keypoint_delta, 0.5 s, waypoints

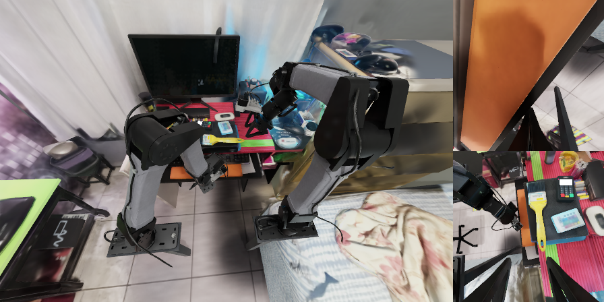R 99 400 414, -58 81 -3, 5 8 100, 57. L -78 687 325, -4 94 33, 55 29 -79, 0. Camera 570, 3 79 61, 100 -4 0

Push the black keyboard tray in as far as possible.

R504494487500500497500500507 L505473448515508486481488530
